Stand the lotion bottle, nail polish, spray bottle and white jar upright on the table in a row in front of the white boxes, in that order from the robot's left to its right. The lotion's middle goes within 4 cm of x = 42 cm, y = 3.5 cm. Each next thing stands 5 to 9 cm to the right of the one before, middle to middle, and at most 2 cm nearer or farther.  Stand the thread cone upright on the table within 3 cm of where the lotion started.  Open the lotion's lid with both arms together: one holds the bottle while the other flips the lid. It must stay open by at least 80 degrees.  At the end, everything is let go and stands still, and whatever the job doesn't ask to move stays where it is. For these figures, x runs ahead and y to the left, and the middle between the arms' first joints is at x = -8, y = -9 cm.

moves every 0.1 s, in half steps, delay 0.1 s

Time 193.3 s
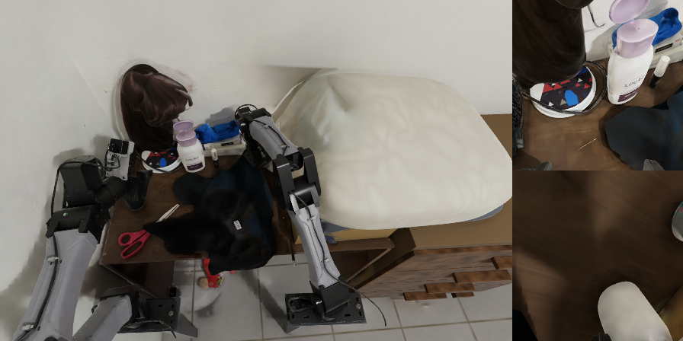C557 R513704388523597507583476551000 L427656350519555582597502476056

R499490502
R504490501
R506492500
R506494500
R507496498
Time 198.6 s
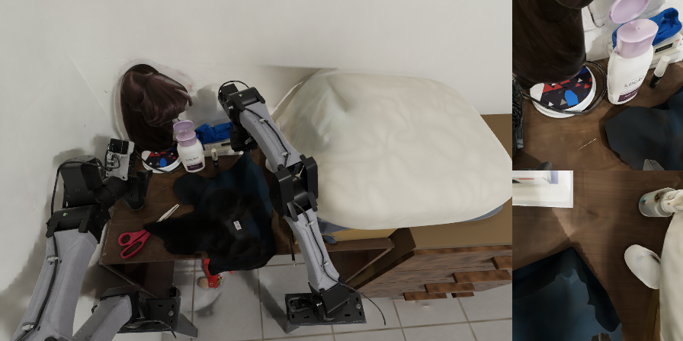C557 R497677386508597523600491503000 L427656350519555582597502476056

R409544534520574536500
R419566535515570532500
R424578540514566530500
R438582541512558523500
R449586540511550518500
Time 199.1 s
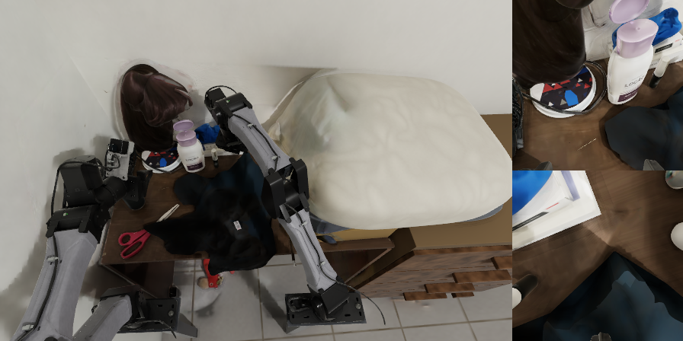C557 R487683387504596526593506464000 L427656350519555582597502476056

R459584535510538514500
R465582529509528511500
R470580522508518507500
R470568522508510507500
R469554524513506506500
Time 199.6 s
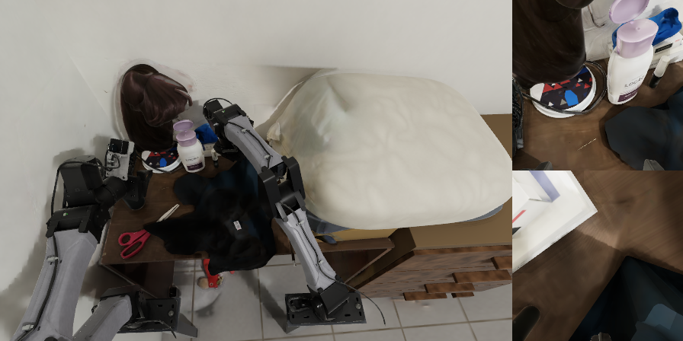C557 R486695388506597524586507449000 L427656350519555582597502476056

R469542524513504506500
R476532515513502506500
R482516511513502506500
R491506503513502506500
R496488505515502507500
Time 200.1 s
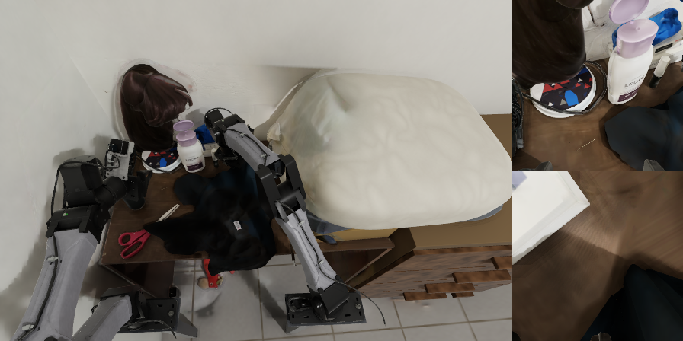C557 R486703388506597525585508448000 L427656350519555582597502476056

R504488501513502506500
R510490503511502506500
R509492505511500506500
R513492506511500504500
R515494507511500504500
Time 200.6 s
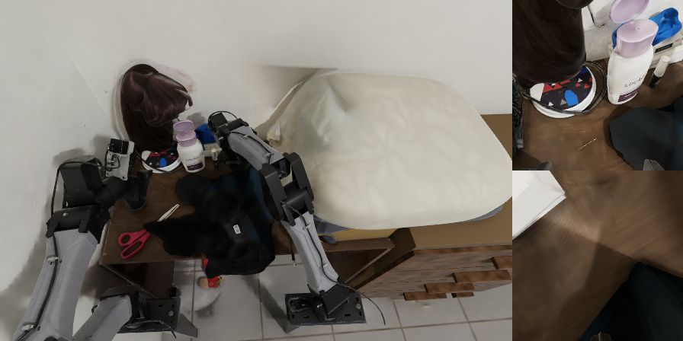C557 R489702384505597526585509448000 L427656350519555582597502476056

R517494507510500503500
R509494511510500503500
R501494515510498503500
R494494517510498503500
R493496517510498503500
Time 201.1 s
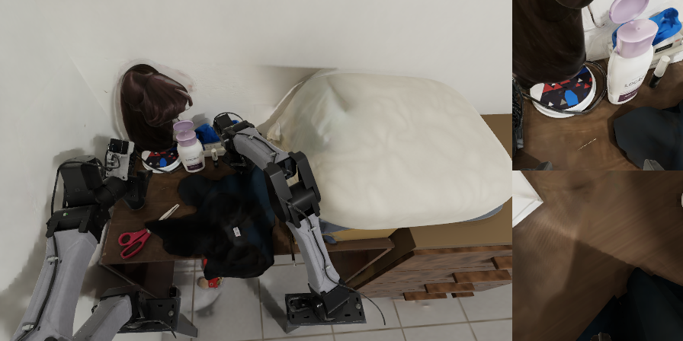C557 R492702383505596526585510448000 L427656350519555582597502476056

R493494515510500503500
R493494515510500503500
R494496513508500502500
R496496511506500502500
R497496510
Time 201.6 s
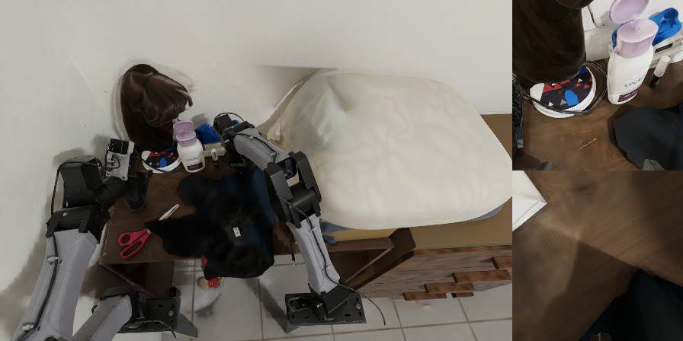C557 R492702384504596528585511448000 L427656350519555582597502476056

R498496508
R498496506
R501498504
R501498504
hold
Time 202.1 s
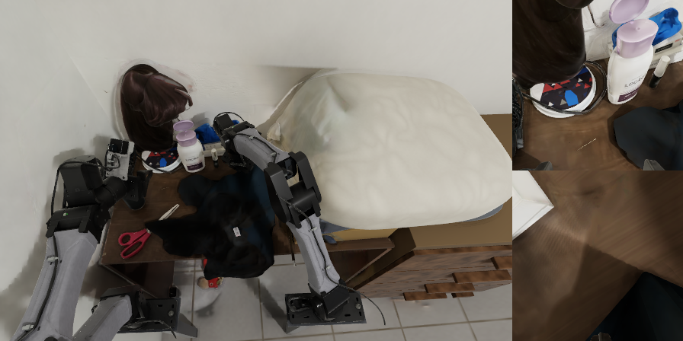C557 R491702384503596529585513448000 L427656350519555582597502476056

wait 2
R498492506
R493488508
R494480506
R497476503
R502482494
R506482489495500496500
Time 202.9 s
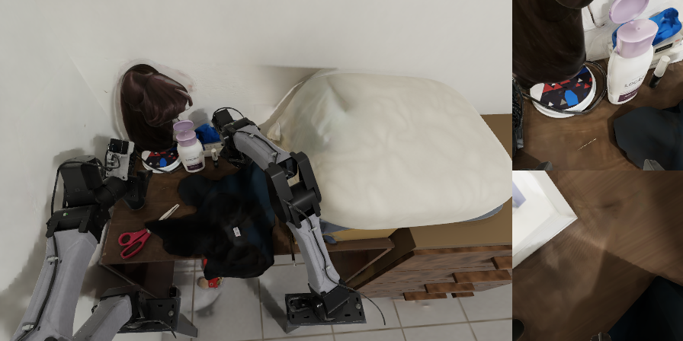C557 R490697387501595532584516449000 L427656350519555582597502476056

R503478490495500496500
R504476489494498494500
R502464494496496494500
R500464494496492494500
R501466490492482491500
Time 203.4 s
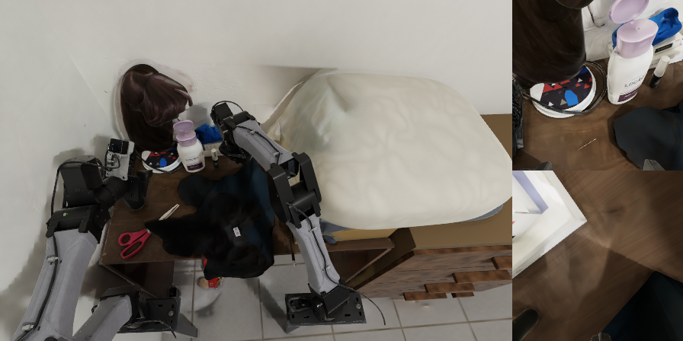C557 R489690388500594533585517450000 L427656350519555582597502476056

R504466489492474487500
R508466488491460482500
R513476485488448479500
R521490480483438474514
R527494481482430471510
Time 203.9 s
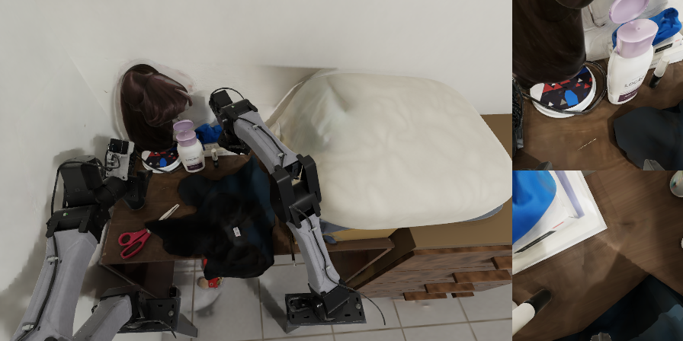C557 R490680389499594534595511471002 L427656350519555582597502476056

R529498482482426471518
R528502480480424470510
R526504479480422472518
R523502480481420475513
R523502480481420475518
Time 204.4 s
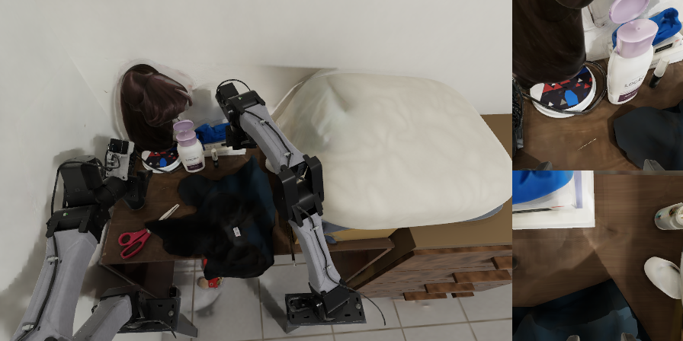C557 R496675388502595530599493514031 L427656350519555582597502476056

R521500480481420475512
R519494479480420477511
R519492481482420477505
R521498480480420477500
R523504480478420476500
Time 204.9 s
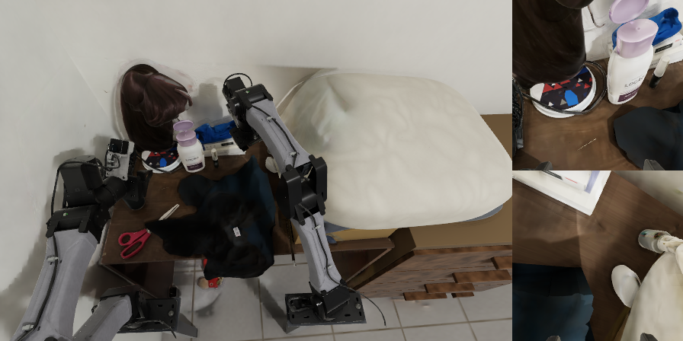C557 R501672387505596526580481557047 L427656350519555582597502476056

R522504484480424477500
R519508487480428479500
R518528491479440481500
R516544495478450484500
R513572500479466487500
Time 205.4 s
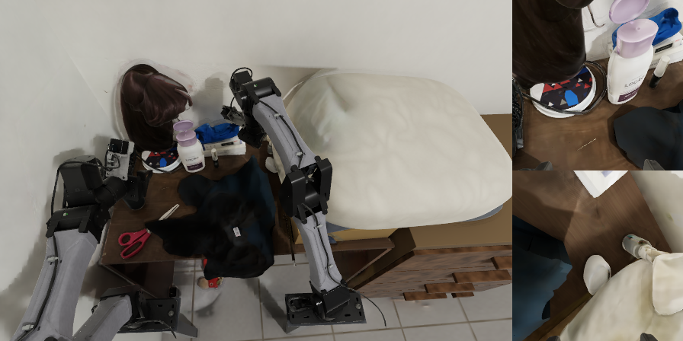C557 R506667388506597525549475583047 L427656350519555582597502476056

R511588504480478491500
R504586499481488494500
R495560503488494498500
R490540505493496502500
R489536503491498501500
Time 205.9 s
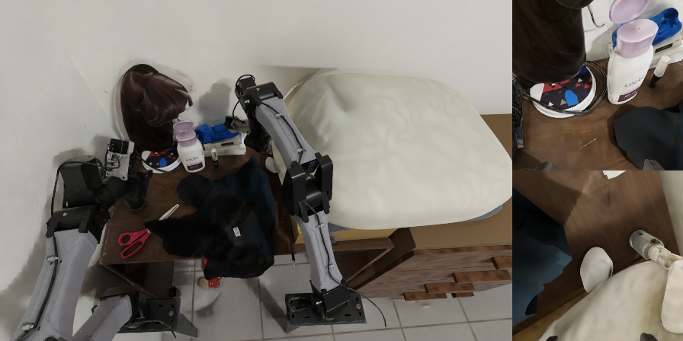C557 R509674388509597520541478589047 L427656350519555582597502476056

R490538499491498501500
R490538499491498501500
R492536499491500501500
R492534498491500501500
R493524496491500501500
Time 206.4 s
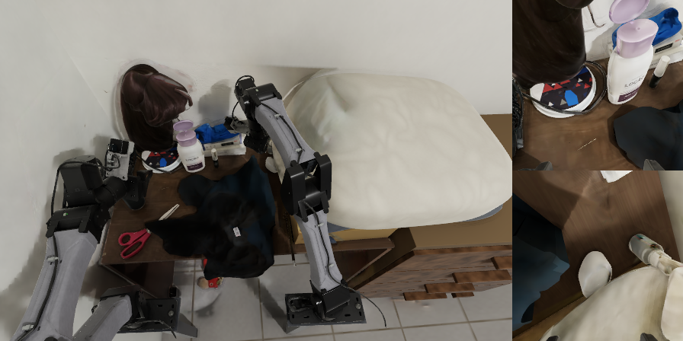C557 R508676388509598519540479589047 L427656350519555582597502476056

R495508496
R497498497
R498490499
R498488499
R500488500
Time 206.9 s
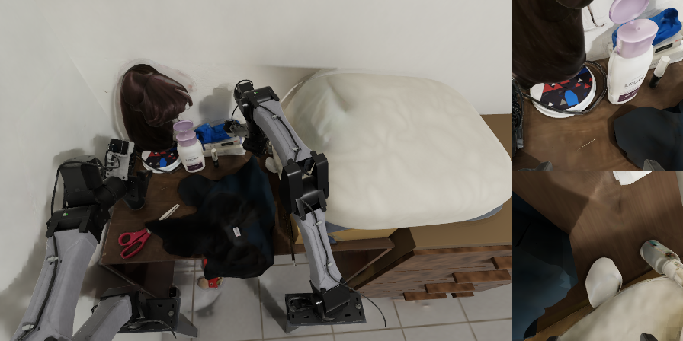C557 R507679388509598516540482590047 L427656350519555582597502476056

R500490500
R501492498
R501494496
R502500494
R502500494
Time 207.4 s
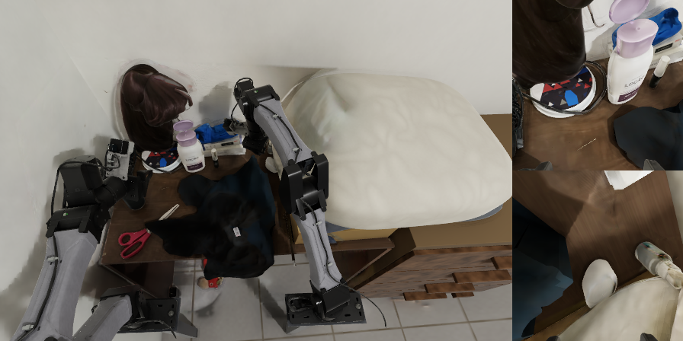C557 R507678389508598518540481590047 L427656350519555582597502476056

R502500494
hold
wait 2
R508512513504500493500
R514524530506500487500
R515542537507502483500
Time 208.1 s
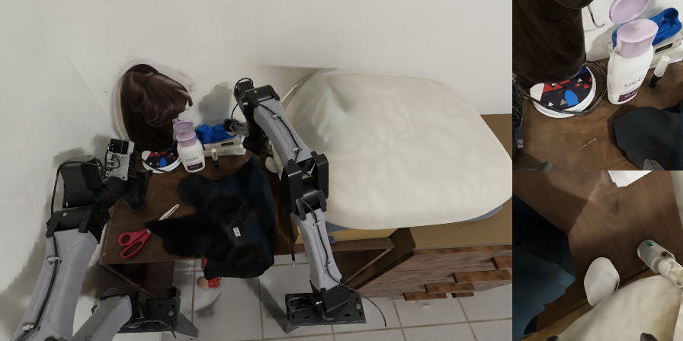C557 R507678388509598517540481590047 L427656350519555582597502476056

R516558543506502481500
R515564538504502482500
R511560537506502483500
R510546533506502487500
R510536528508504490500
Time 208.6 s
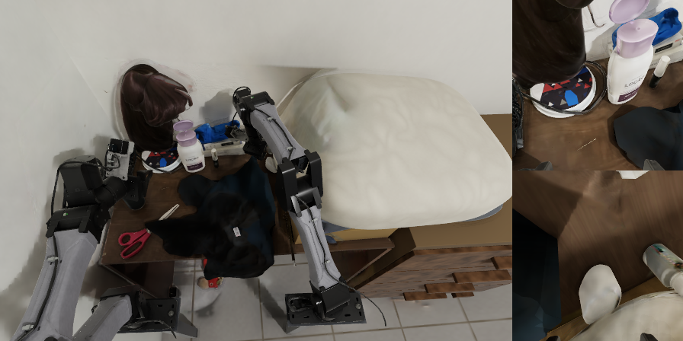C557 R509689391516598514539481590047 L427656350519555582597502476056

R509534524507504492500
R508538520505504491500
R510546514501504490500
R513552511499504489500
R514556509497506489500
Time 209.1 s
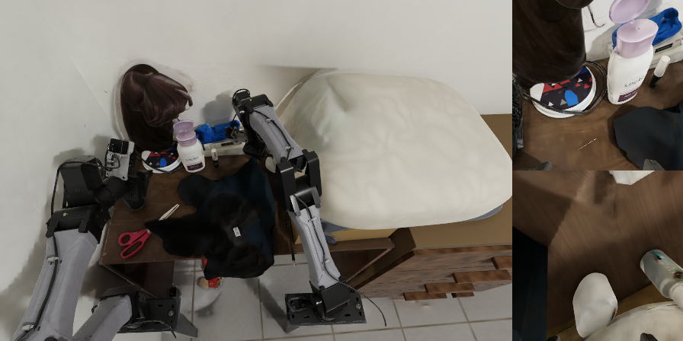C557 R509691392518597514539480590047 L427656350519555582597502476056

R514554509497506489500
R516552509497506489500
R516550509499506489500
R517546512499506491500
R520546511499506491500
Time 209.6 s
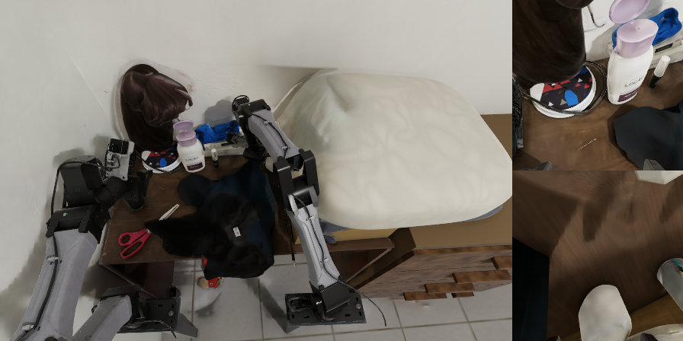C557 R510697392520597511540482590047 L427656350519555582597502476056

R520550511499506491500
R522546511499506491500
R520538511501504492500
R518534510501504492500
R516530509501504492500
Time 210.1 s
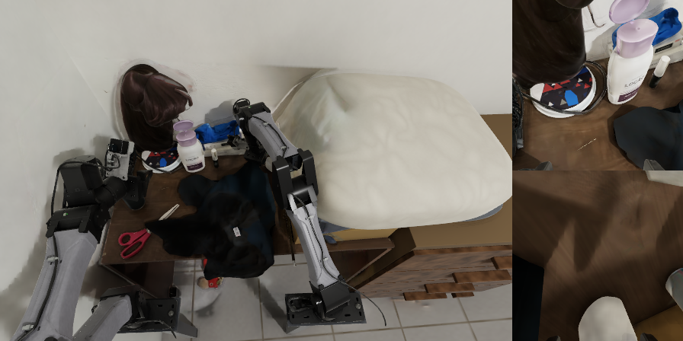C557 R511701392521597509541483590047 L427656350519555582597502476056

R514526509501504492500
R516526509501504492500
R514522509502504492500
R513516511502502492500
R510508509
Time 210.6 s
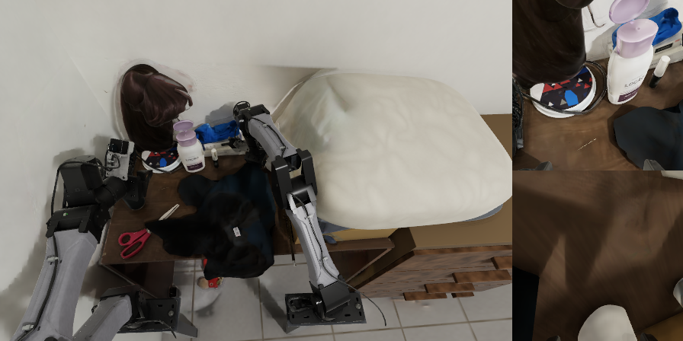C557 R512703392523597509541482589047 L427656350519555582597502476056

R505506504
hold
R499496504
R497494503
R497494501
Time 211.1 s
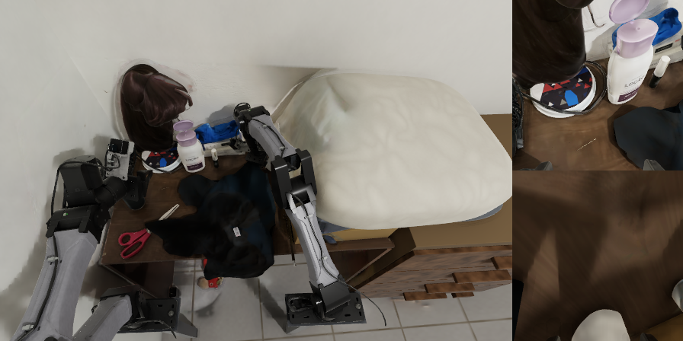C557 R513705393525596509541481589047 L427656350519555582597502476056

R497494501
R498496499
R497496501
R498496499
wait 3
R499500497499500502472
R499500497499500502472
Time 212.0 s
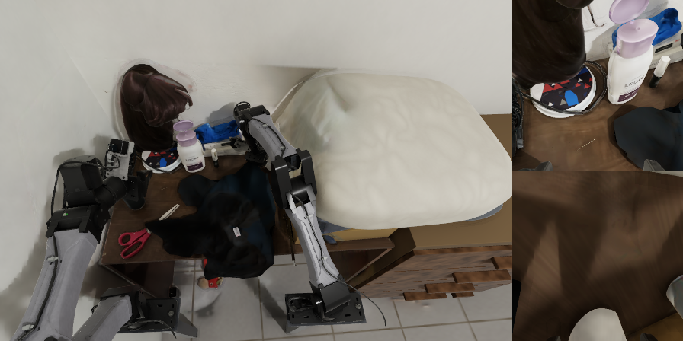C557 R513704393525596509541481589035 L427656350519555582597502476056

R499500497499500502485
hold
hold
hold
hold
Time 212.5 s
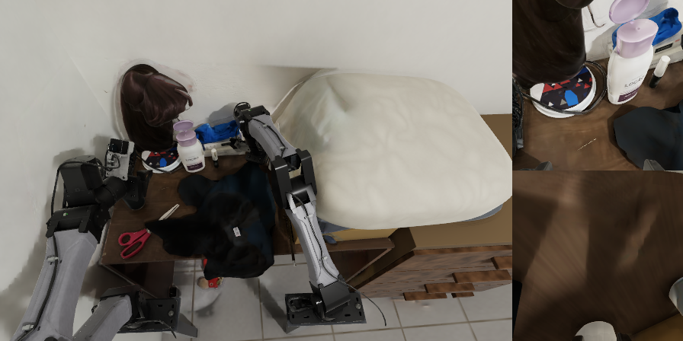C557 R513705393525596509541481589020 L427656350519555582597502476056

R498496499
R497494501
R499492502
R499490504
R499490504
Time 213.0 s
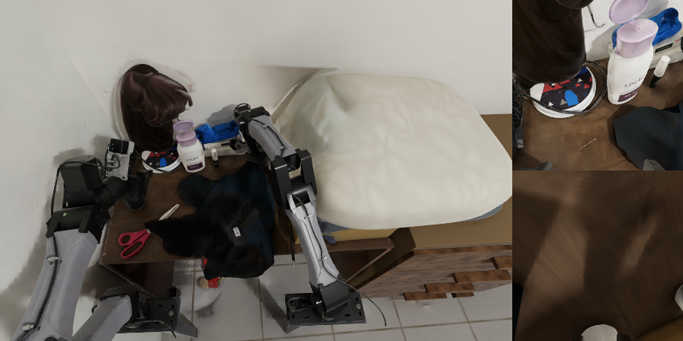C557 R513706393525596508542481589020 L427656350519555582597502476056

R499490504
R499490502
R499490502
R499490502
R497492501
R497494501
R500496500
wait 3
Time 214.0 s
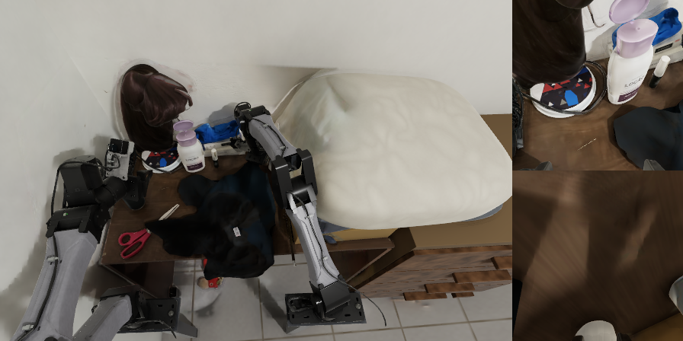C557 R513704393524597509542481589020 L427656350519555582597502476056

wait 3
R498494499
R496488501502498501500
R493480502
R493472502504496501500
R491466503506496502506
R491462503506496502506
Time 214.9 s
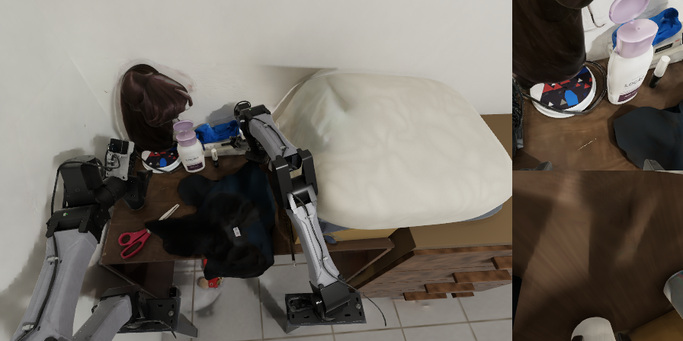C557 R512702394524597511542480589022 L427656350519555582597502476056

R489460501506496502510
R489460501506494502507
R490454499506494502509
R490448499505494504506
R492444493504492506509
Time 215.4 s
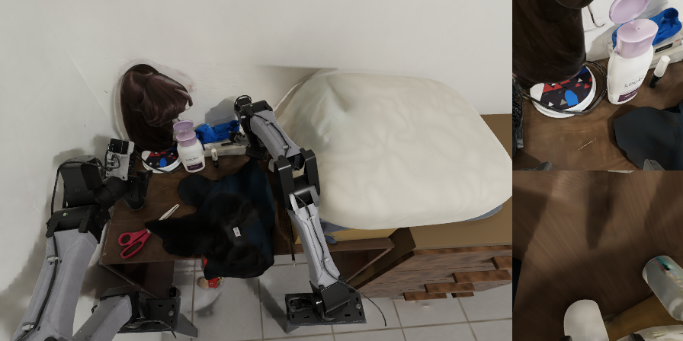C557 R512696395522596515541477588036 L427656350519555582597502476056

R491440489503490505507
R493442475496488507510
R497450463489486507506
R500464449482486509509
R501472439478484510506
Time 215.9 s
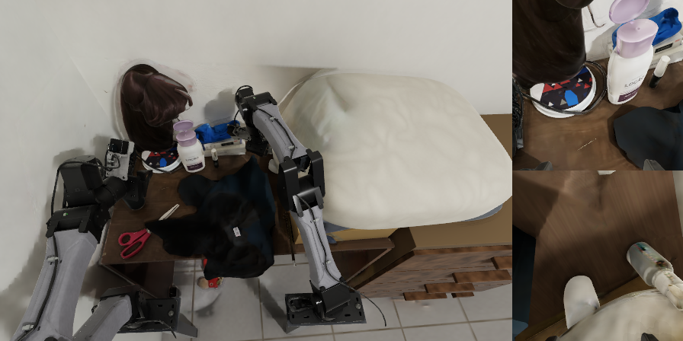C557 R511685392515597518537478590051 L427656350519555582597502476056

R505484441476486509500
R507494446477488507500
R504504461480492504500
R501508471483494501500
R500508479487496500500
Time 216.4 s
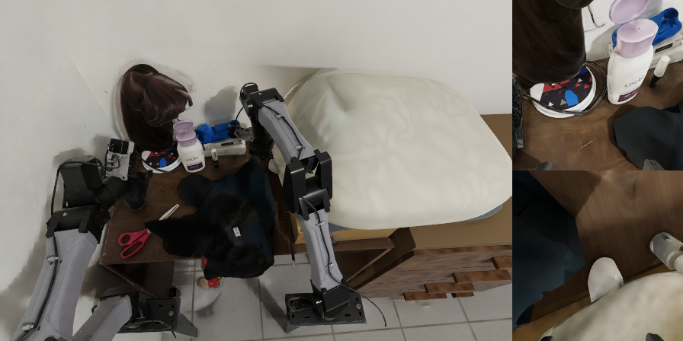C557 R511682386510599510532487594053 L427656350519555582597502476056

R501506485492496499500
R499506489494498500500
R499506489494498498500
R501506490494498498500
R501506492
